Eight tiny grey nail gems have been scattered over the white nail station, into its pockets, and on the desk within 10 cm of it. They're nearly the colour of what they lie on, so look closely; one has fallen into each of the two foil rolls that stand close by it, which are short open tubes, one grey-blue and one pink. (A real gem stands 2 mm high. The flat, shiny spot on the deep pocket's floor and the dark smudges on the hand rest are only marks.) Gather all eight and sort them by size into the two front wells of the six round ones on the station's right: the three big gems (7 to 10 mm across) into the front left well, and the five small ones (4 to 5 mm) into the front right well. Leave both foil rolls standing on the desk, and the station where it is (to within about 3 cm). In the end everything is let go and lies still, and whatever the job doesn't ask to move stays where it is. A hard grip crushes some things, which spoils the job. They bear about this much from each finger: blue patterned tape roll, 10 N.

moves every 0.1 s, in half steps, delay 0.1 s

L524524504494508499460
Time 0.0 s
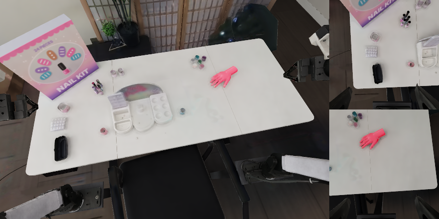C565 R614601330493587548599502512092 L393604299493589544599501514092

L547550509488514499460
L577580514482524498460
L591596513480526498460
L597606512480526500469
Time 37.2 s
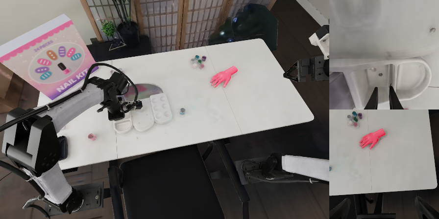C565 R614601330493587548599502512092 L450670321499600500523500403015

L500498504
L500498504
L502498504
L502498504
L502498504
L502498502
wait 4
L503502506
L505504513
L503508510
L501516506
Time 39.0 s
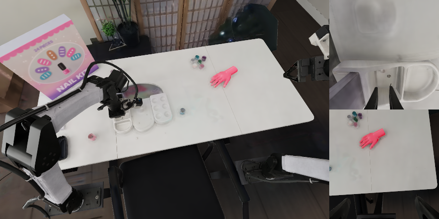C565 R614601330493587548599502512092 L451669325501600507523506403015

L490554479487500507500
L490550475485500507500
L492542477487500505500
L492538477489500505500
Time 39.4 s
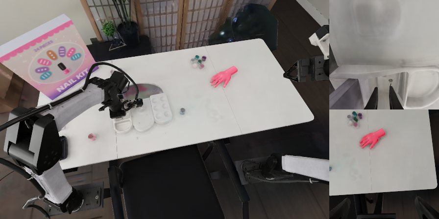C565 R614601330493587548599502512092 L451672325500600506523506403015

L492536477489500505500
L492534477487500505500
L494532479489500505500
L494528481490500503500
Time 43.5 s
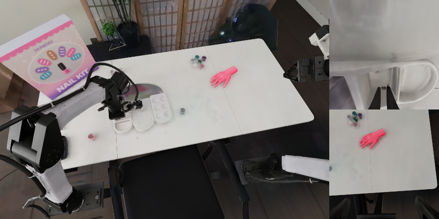C565 R614601330493587548599502512092 L450671322498600500523501403007

L500496500
hold
L500504498
L500504498
L500504498
L500504498
L500504498
L500504498
L498504498
L498504496
L526488497498502498500
L553472495499502494500
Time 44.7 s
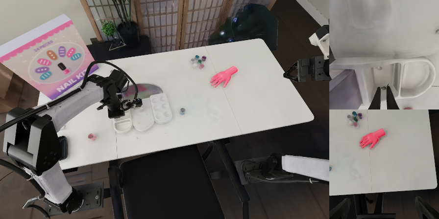C565 R614601330493587548599502512092 L450669323498600501523502403007

L602460502501506488500
L636460506502506482500
L652484503498506480500
L653514497494504481500
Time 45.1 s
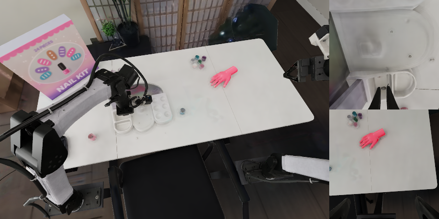C565 R614601330493587548599502512092 L469659324506600506517505402007

L633534495491502485500
L617542494491502487500
L589542495491500489500
L569540497493500493500
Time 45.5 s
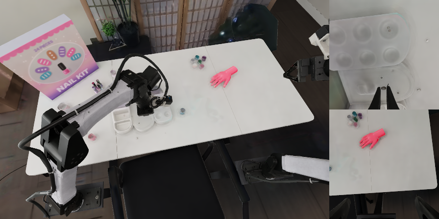C565 R614601330493587548599502512092 L488662323514599504514502401007

L542532500494498495500
L526526501
L516522502
L514520503
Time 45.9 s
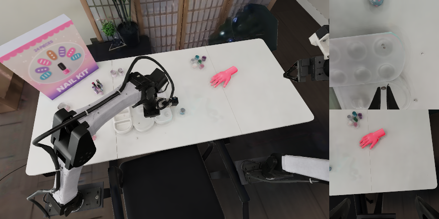C565 R614601330493587548599502512092 L492664322515599503515501401007

L512520503
L512520503
L510518501
L506512499
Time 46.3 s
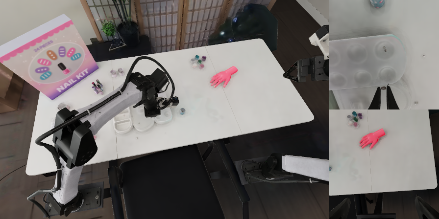C565 R614601330493587548599502512092 L493666323515599502515500401007

L504504500
hold
hold
hold
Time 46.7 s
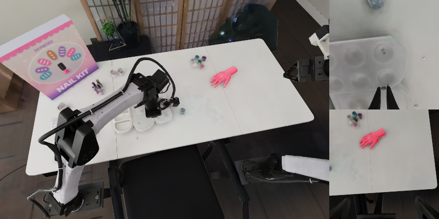C565 R614601330493587548599502512092 L494666323516599502515499401007

hold
L500510498
L500518496
L497520492
L491524485496500504500
L489522485493500505514
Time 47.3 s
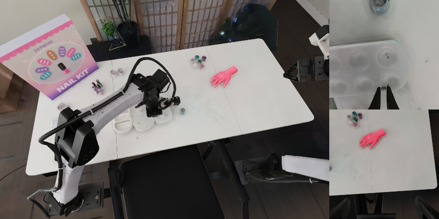C565 R614601330493587548599502512092 L495667324518598504515501401007

L489518487493500505512
L489514487493500505506
L489514487496500504500
L491510487
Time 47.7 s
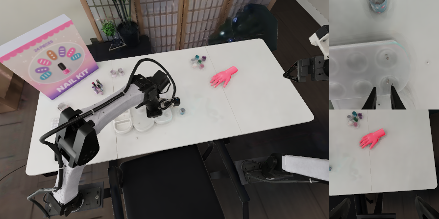C565 R614601330493587548599502512092 L495668324517598504515501401019

L489510487496500504500
L493492489
L495476491
L489444487500500502500
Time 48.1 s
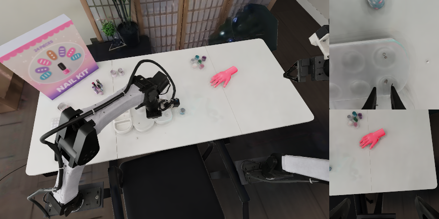C565 R614601330493587548599502512092 L493669322515599501515498401019

L487410489502500500500
L471406471506500503500
L454412457512500503500
L430438433511500507500
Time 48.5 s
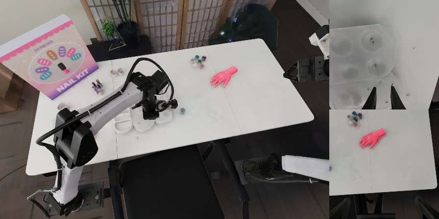C565 R614601330493587548599502512092 L489662316510599496515494401019

L415466421509500513500
L413508423508500517500
L415538427508500517500
L433558447509500513500
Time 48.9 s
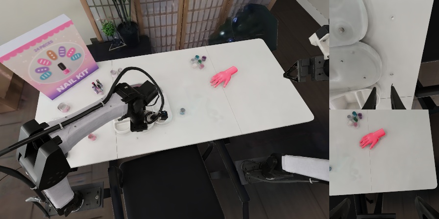C565 R614601330493587548599502512092 L475664301503600495515495401019

L451564467507500511500
L473552489508500505500
L484538498508500503500
L492518503508500503500
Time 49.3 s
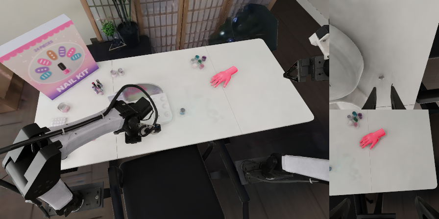C565 R614601330493587548599502512092 L470675296500600496515496401019

L492506503506500505500
L492500503506500503500
L493500505
L492498503
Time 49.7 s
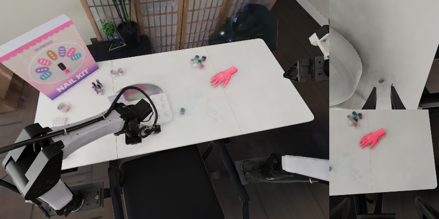C565 R614601330493587548599502512092 L470676296500600497515497401019

L493496505
L493496505
L497494506
L500494504
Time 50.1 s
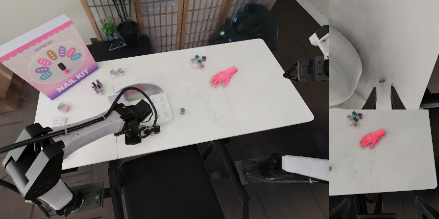C565 R614601330493587548599502512092 L469677296498600498515498401019

L500494502
L500494502
L502494502
L502492502
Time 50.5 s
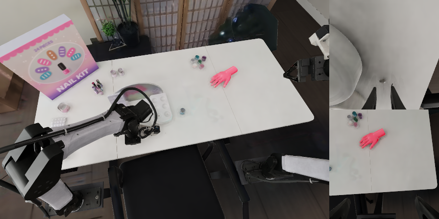C565 R614601330493587548599502512092 L469677296498600499515499401019

L502494502
hold
hold
hold
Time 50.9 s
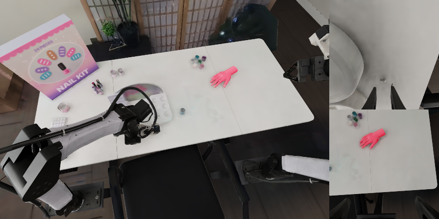C565 R614601330493587548599502512092 L469676296499600499515499401019

hold
L510502503
L518504506
L518508506
L518512506
L512520503
L510526503
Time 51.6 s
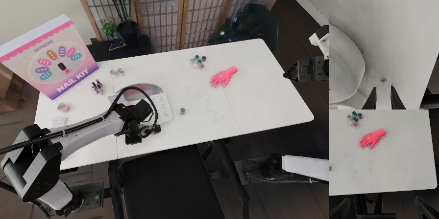C565 R614601330493587548599502512092 L470675297500600500515500401019

L504532498496500504500
L497538492491500507500
L495538489491500509500
L495532489491500507500
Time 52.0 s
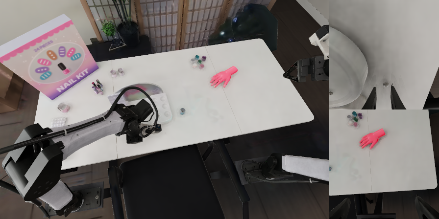C565 R614601330493587548599502512092 L471677298500600501515501401019

L497528492493500505500
L497526492493502505500
L497526492493502505500
L497526492493502505500
L497520492495502506495
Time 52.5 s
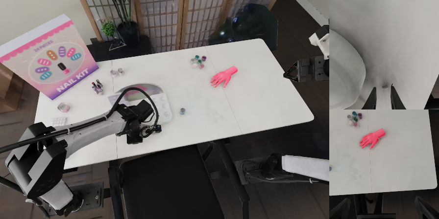C565 R614601330493587548599502512092 L470679297499600499515499401019

L501512494498502502495
L500508496498500502495
L498508496498500502495
L498508498498500502495
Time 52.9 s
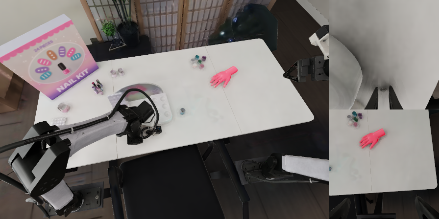C565 R614601330493587548599502512092 L471679297498600499515499401012

L498508498498500502495
L498508498498500502495
L498508498498500502495
L498508498498500502495
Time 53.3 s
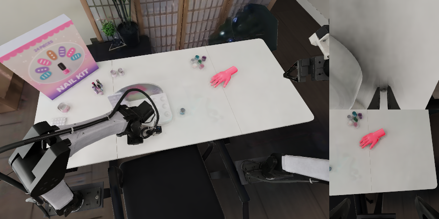C565 R614601330493587548599502512092 L471679297498600499515499401009

L498508498498500502508
L502492500500500500500
L504474504
L504470504
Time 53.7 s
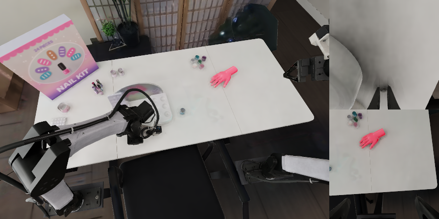C565 R614601330493587548599502512092 L471679297498600499515499401009

L506464505
L509466509505500494500
L509468511507500495500
L511470511507500493500
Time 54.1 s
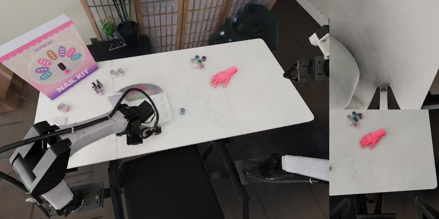C565 R614601330493587548599502512092 L470679296496600497515497401009

L511470511507500493500
L511470511507500493500
L509470511507500493500
L511470511507500493500
L509472509507500495500
L507478507505500494500
L504488502
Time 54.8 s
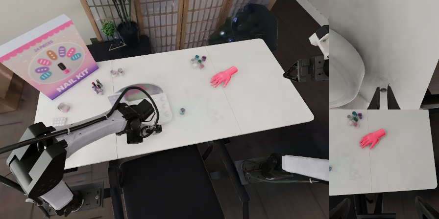C565 R614601330493587548599502512092 L471675297499600500515500401009

hold
hold
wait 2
L505474507
L511448511
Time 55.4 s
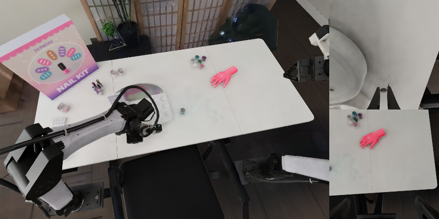C565 R614601330493587548599502512092 L471674297498600498515499401009

L547442549503500488500
L577450578506500480500
L590478589504500480500
L579518578495500487500
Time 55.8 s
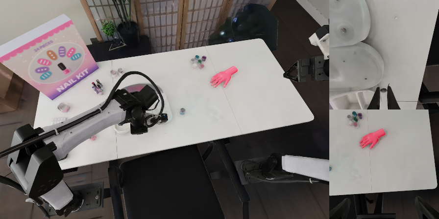C565 R614601330493587548599502512092 L483659308509599506515504401009

L560540564491500491500
L551542557491500493500
L536540544492500495500
L527544535494500495500
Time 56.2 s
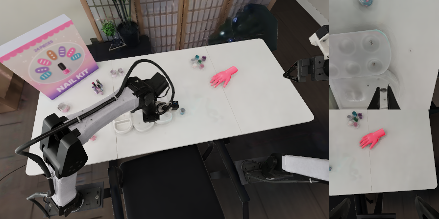C565 R614601330493587548599502512092 L493661317515599505515503401009

L510544517492500499500
L499542510492500503500
L495538508494500503500
L491538505493500505500
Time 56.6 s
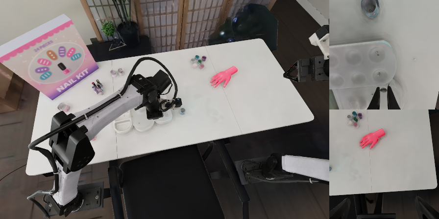C565 R614601330493587548599502512092 L496661320518598505515502401009

L491538505493500505500
L491538505493500505500
L492534503493500505500
L494520501
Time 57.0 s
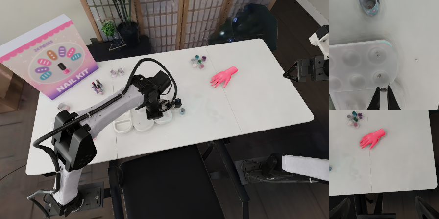C565 R614601330493587548599502512092 L495665320516599502515500401009

L498506500
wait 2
L498506502
L496514502
L496516500
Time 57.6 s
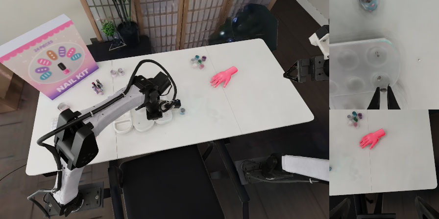C565 R614601330493587548599502512092 L495666321516599502515499401009

L496520498
L493520493498500502514
L493520491498500502506
L493518491
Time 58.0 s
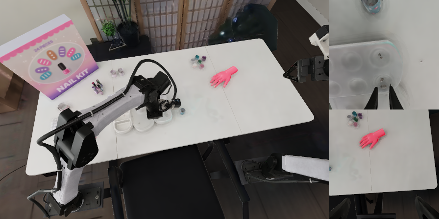C565 R614601330493587548599502512092 L495667321517599503515500401017

L493514491
L493512493
L493512491
L495506493
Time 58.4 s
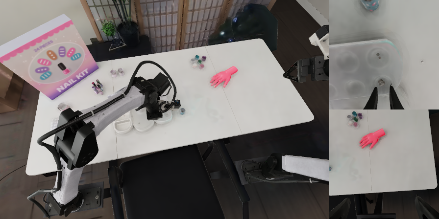C565 R614601330493587548599502512092 L495668321516599502515500401016

L498488498
L500470500
L494432499500500502500
L490394501
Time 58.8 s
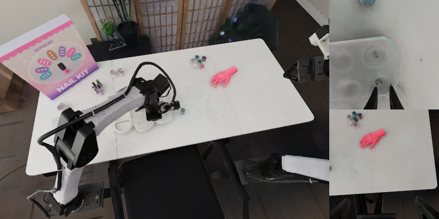C565 R614601330493587548599502512092 L494668319514599499515497401016

L479362506508500501500
L462350502508500505500
L430384493511500511500
L408424491515502516500
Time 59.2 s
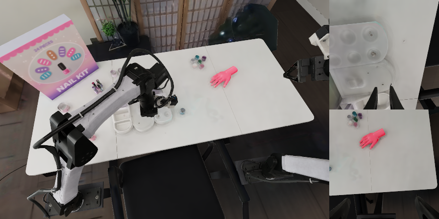C565 R614601330493587548599502512092 L487649317509599496515495401016

L405508482508502519500
L419566484506502519500
L449592489505502515500
L465592488503502512500
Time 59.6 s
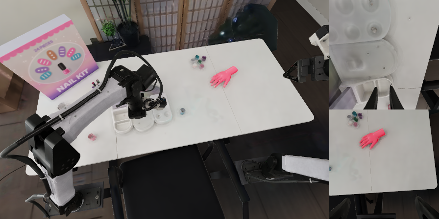C565 R614601330493587548599502512092 L475659314501600496515496401016

L480562496506502505500
L486544501506502503500
L490516503506500503500
L492498503506500503500
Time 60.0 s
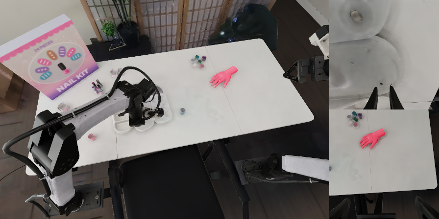C565 R614601330493587548599502512092 L473670312500600496515496401016

L495490506506500503500
L495488506506500503500
L495488506506500503500
L495488506506500503500
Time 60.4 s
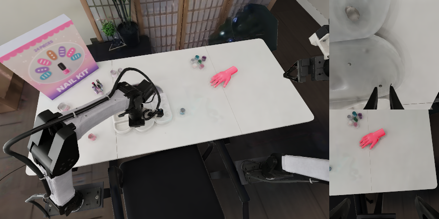C565 R614601330493587548599502512092 L473670312499600496515497401016

L497488506
L498488504
L500488502
L502490502
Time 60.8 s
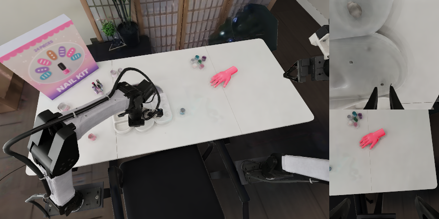C565 R614601330493587548599502512092 L472670313498600498514498401016

L502492500
L502496500
hold
hold
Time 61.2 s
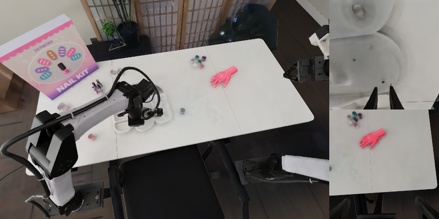C565 R614601330493587548599502512092 L472669313498600499514499401016

L500506502
L500512504
L500516504
L498522502
L494528495
L493534491494500503500
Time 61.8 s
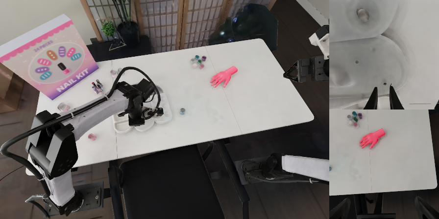C565 R614601330493587548599502512092 L473670314499600500514500401016

L493528491494500503500
L494522495
L494522495
L496522496
L496522496
L496520496
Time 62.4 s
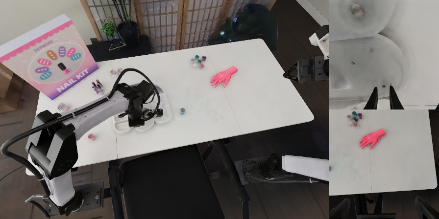C565 R614601330493587548599502512092 L472671313499600500514500401016

L496520496
L496518498
L496514498
L498510498
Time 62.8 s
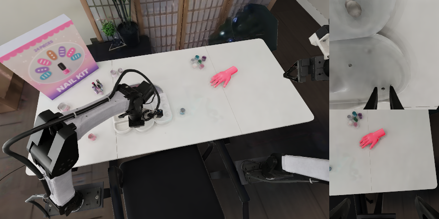C565 R614601330493587548599502512092 L472672313498600499514499401016

L498510498
L498510498
L498510498
L498510498
L498510498
L498510498
L498510498
L498510498
L498510498
L498508498
L500506498
L500506498498500500495
L500506498498500500495
L500506498498500502495
L500506498498500502495
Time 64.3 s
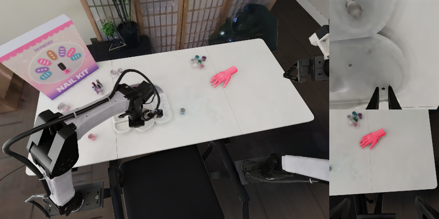C565 R614601330493587548599502512092 L472672313499600499514499401010

L500506498498500502495
L500506498498500500495
L500506498
L500506498
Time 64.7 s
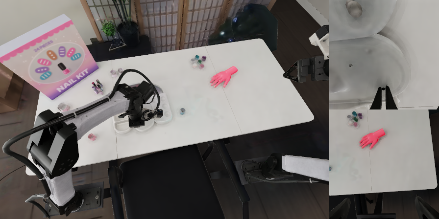C565 R614601330493587548599502512092 L472672313498600499514499401004

L500506496
L502490500500500500508
L502474502
L502470502
L504464504
L507464509507500495500
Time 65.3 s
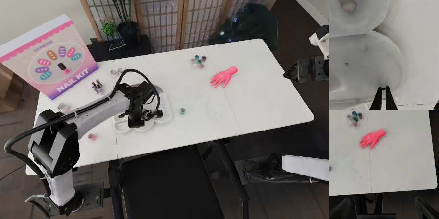C565 R614601330493587548599502512092 L471672312496600496515497401005

L509466513509500495500
L511466513509500493500
L511466513509500493500
L511466513509500493500
L511466513509500493500
L509468513507500495500
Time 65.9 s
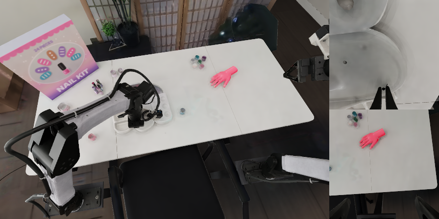C565 R614601330493587548599502512092 L471671312496600496515497401005

L507472509507500495500
L505478507504500496500
L502482502
L502484502
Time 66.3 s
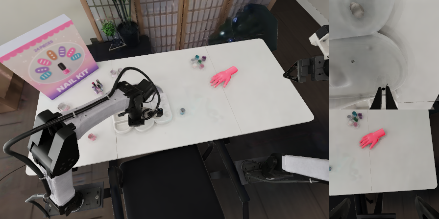C565 R614601330493587548599502512092 L472669313498600498515498401005

L500490502
L500496500
hold
hold
